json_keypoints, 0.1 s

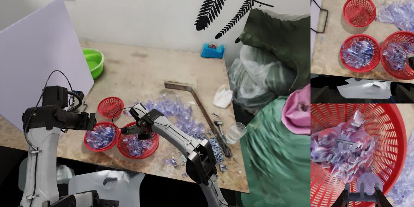R 345 95 123, 25 21 -94, 94 20 29, 36. L 273 326 317, 50 0 -87, 1 -100 1, 92. Camera -68 3 879, 64 4 -77, 8 -100 1
{"right": {"points": [315.8, 69.4, 236.0, 319.4, 89.7, 114.5, 371.4, 100.6, 130.6]}, "left": {"points": [212.9, 326.1, 420.7, 273.4, 269.7, 317.2, 271.9, 381.9, 316.1]}}

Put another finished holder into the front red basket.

{"right": {"points": [321.9, 78.9, 196.6, 330.4, 95.9, 75.4, 378.6, 105.1, 90.9]}, "left": {"points": [212.8, 326.0, 420.9, 273.3, 269.6, 317.5, 271.9, 381.8, 316.3]}}
